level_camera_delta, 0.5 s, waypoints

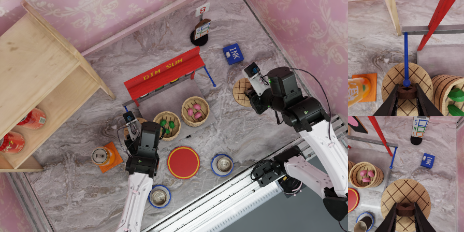R 247 925 251, -35 83 44, 78 0 62, 30. L -129 1033 135, -30 79 54, 89 2 46, 30. Camera 1144, 0 98 18, 100 0 0

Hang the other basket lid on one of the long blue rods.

R500501500500499500486 L498488502503500498486
